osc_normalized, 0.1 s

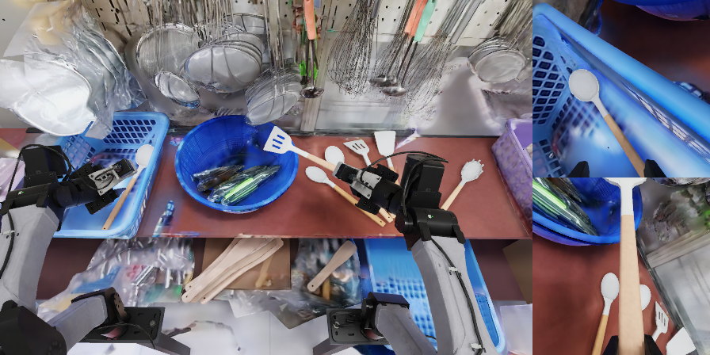R 288 -250 228, 75 42 -52, 66 -43 61, 18. L 296 328 175, 66 -23 -71, -70 -52 -49, 40. Camera -119 -38 825, 56 -1 -83, 1 -100 2

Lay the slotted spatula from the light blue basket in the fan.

[-0.001, -0.077, -0.028, 0.056, 0.015, -0.081, 1.00, 0.019, 0.030, -0.090, -0.035, 0.034, 0.070, 0.15]
